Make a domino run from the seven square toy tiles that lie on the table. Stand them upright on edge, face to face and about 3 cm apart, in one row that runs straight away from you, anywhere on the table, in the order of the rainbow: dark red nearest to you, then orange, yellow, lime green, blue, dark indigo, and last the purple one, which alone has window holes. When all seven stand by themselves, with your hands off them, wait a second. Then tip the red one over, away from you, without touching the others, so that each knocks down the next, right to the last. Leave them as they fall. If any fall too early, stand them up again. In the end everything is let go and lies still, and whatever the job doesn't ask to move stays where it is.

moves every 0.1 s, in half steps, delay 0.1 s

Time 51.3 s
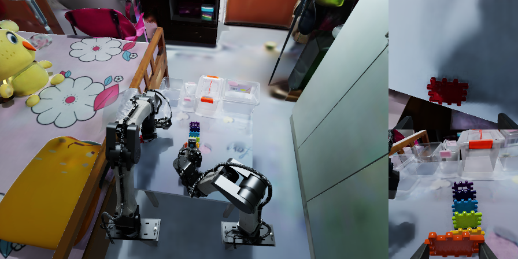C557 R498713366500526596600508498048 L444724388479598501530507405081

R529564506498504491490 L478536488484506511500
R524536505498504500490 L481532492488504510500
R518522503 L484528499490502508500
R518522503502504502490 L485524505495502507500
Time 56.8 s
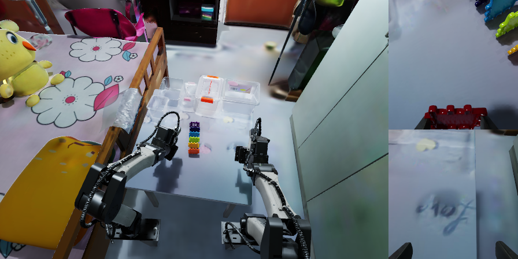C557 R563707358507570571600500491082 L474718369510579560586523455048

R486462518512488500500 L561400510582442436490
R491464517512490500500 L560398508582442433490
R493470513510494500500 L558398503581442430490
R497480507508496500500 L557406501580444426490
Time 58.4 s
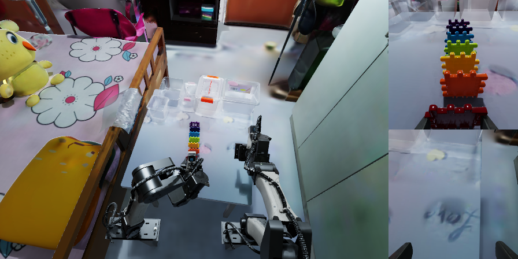C557 R561703360502567574600500496082 L500726358502529596600502498048

L515500507501504494490
L515500507501506496490
L515500507501506496490
L515500507501506496490
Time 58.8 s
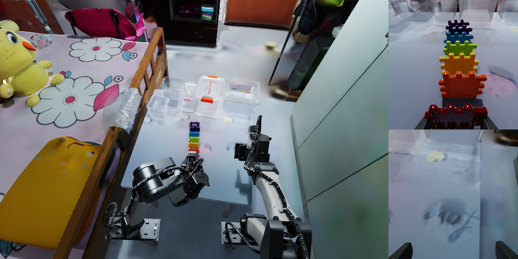C557 R561703361502566575600500496082 L500726358502528596600501498048

L513500507501504496490
L513500505501504496490
L511500504
L509500504
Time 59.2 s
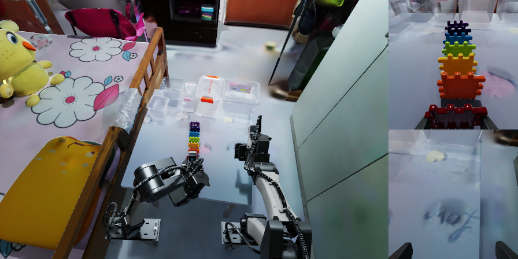C557 R561703361503566575600500496082 L500726358502528596600500498048

L507498503
L506500503
L506500501
L504500501
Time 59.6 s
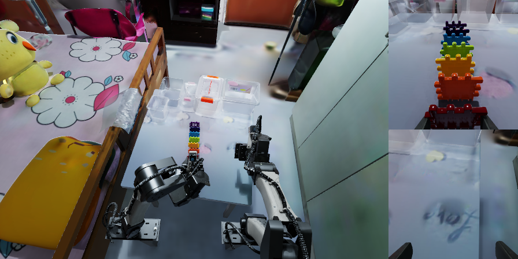C557 R561703361503566575600500496082 L501726359503527596600500497048

hold
hold
hold
L502500500498502500535
L502500500498502500535
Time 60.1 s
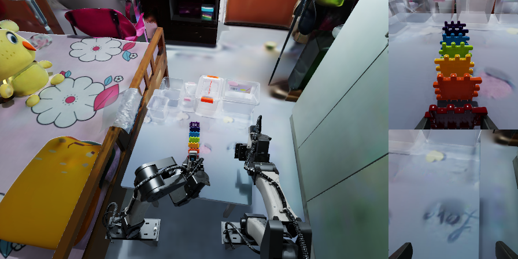C557 R561703361503566575600500496082 L502727359504528596600500496054

L498494502500498500522
L495488503505496497500
L494480491505494497500
L494474480505494497500
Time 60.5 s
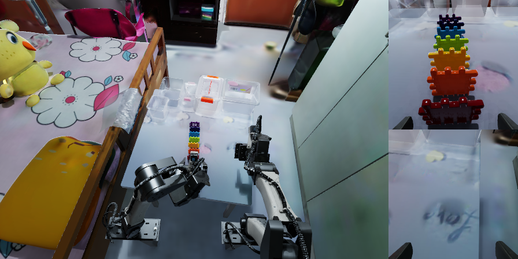C557 R561703361503566575600500496082 L502728358506531595600501493081

L492478468496494497500
L489480461489494496500
L487490463483494495500
L482506466476492497500
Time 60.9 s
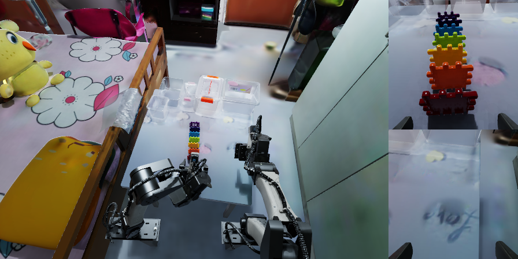C557 R561703361503566575600500496082 L503727355506534594600502493081

L485518475478494500492
L494516480480496496492
L501504486489498494484
L506492491496498491484
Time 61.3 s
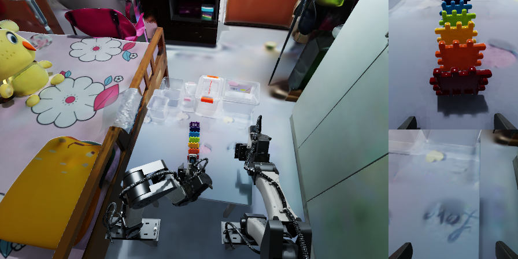C557 R561703361503566575600500496082 L500731352502545589600504495072

L505486495500498492484
L503484494500498492484
L503484494501498494484
L503484494501498494484
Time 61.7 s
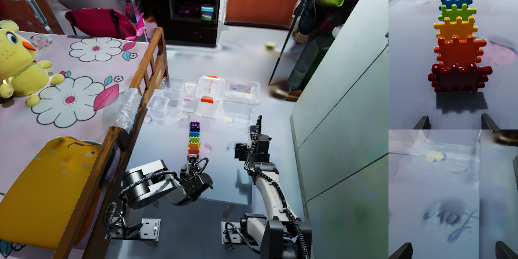C557 R561703361503566575600500496082 L500732352502547588600503496047

L505484497501498494484
L506486499503498494484
L506488501503498494484
L504492503503500496484
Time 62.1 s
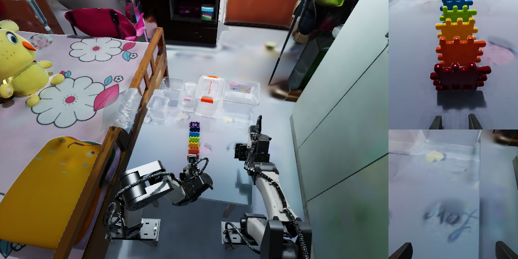C557 R561703361503566575600500496082 L500731351503547588600501496023

L502494502502500498487
L501494504502500498490
L502496502502500498494
L502496502
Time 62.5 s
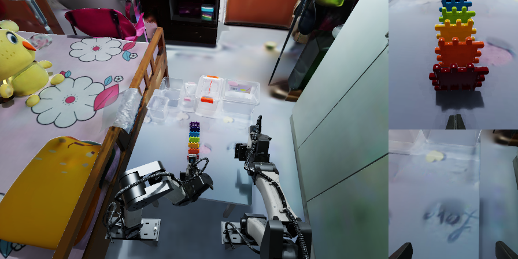C557 R561703361503566575600500496082 L500731351503547588600500496001

L502496502
L502496502
L500496502
hold
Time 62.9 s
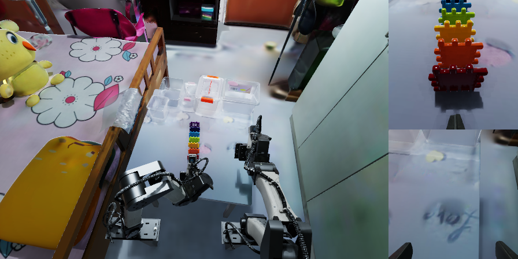C557 R561703361503566575600500496082 L501730351504547588600499496000

hold
hold
hold
hold
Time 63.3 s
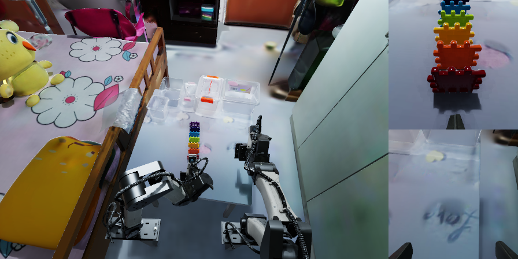C557 R561703361503566575600500496082 L501730351504546589600499496000

hold
L497502514
L501502529
L505502550
L509504567
L517510560
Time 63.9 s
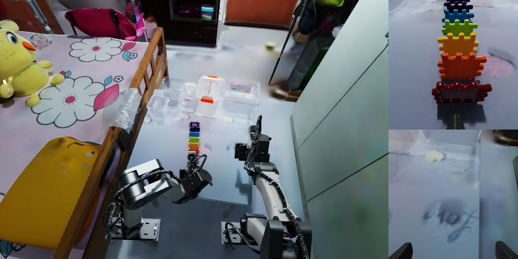C557 R561703361503566575600500496082 L500728356502544590600499498000

L520520545495506503500
L518526522493508503500
L514526511493508503500
L511526506493506503500
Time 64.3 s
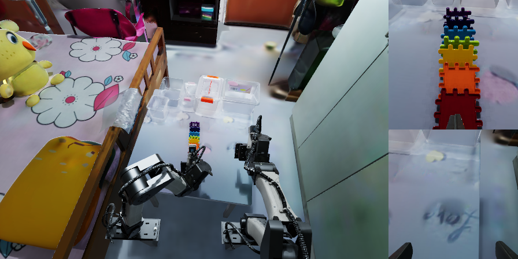C557 R561703361503566575600500496082 L501727362502543590600499499000

L509524504493506503500
L509526504494504501500
L507526503494504501500
L507520503494504501500
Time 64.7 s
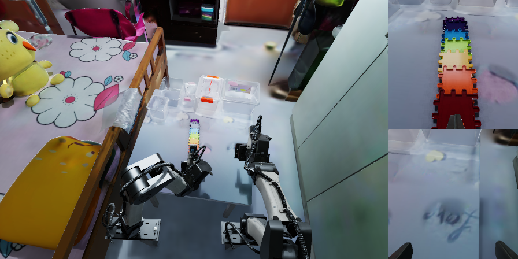C557 R561703361503566575600500496082 L501728362503544590600500497000

L504510503
L504502501
L502502500
hold
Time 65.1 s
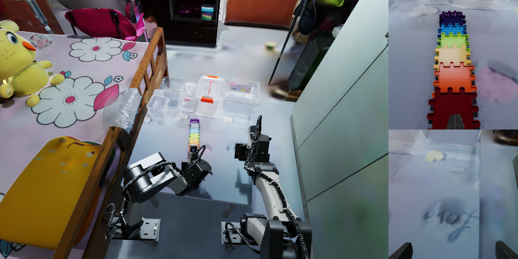C557 R561703361503566575600500496082 L502730363504546589600499496000

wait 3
L498492491
L497480483
L496458469500500500540
L494434458500498500540
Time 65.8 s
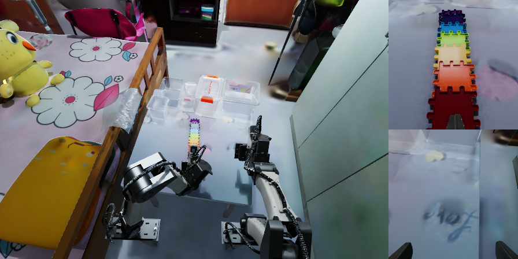C557 R561703361503566575600500496082 L502730362504547588600500495008

L493416452502496498540
L484418448502494500540
L477432453499492504540
L476438457499492504528
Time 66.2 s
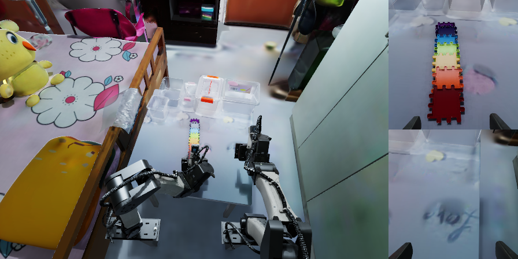C557 R561703361503566575600500496082 L504718356507546588600498493074

L479444463501492504512
L478450467502492502500
L478460475502492502500
L479466482502492502500
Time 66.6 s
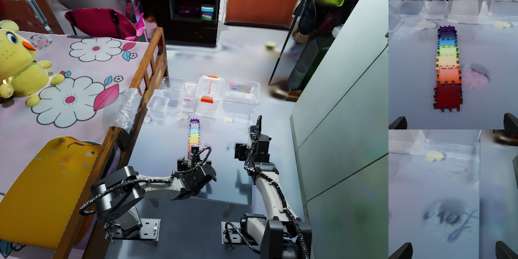C557 R561703361503566575600500496082 L503711352507547588600499493093

L484472489504492501500
L485476491504492499500
L487476493505494497500
L489474494507494497500
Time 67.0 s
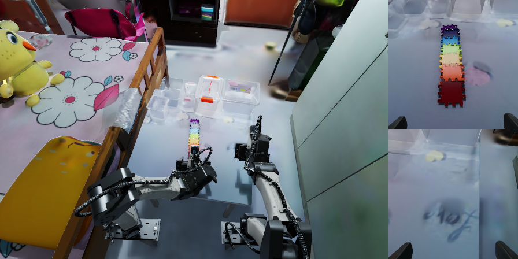C557 R561703361503566575600500496082 L502711350505548587600501494093

L491474496507494497500
L491474496507494497500
L493478497505494495500
L494486499503496496500
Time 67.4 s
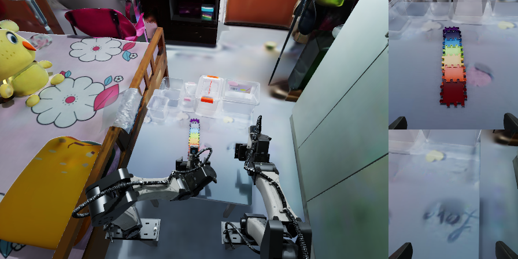C557 R561703361503566575600500496082 L502709350504547588600501495093

L496494499
hold
hold
hold
